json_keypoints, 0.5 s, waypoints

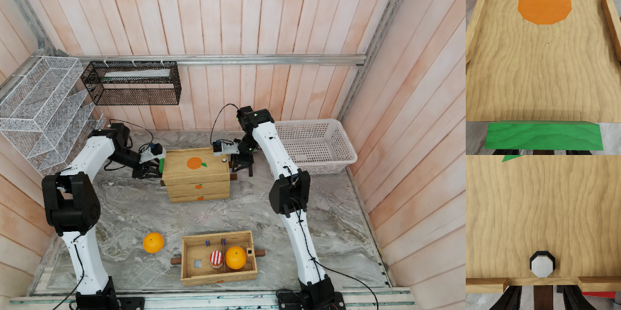R 445 -79 133, -5 41 -91, 100 8 -2, 42. L 425 195 135, 6 -70 -71, -100 -9 0, 42. Camera -119 -62 882, 63 -1 -77, -2 -100 0
{"right": {"points": [451.5, -128.4, 242.6, 414.3, -81.5, 134.0, 476.6, -76.7, 132.8]}, "left": {"points": [417.3, 279.4, 219.7, 394.0, 192.5, 134.5, 455.6, 197.8, 134.6]}}

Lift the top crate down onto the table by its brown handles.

{"right": {"points": [450.7, -129.2, 246.2, 415.2, -81.7, 137.3, 477.2, -76.8, 137.0]}, "left": {"points": [417.1, 279.5, 220.5, 394.0, 192.6, 135.2, 455.5, 197.9, 135.4]}}
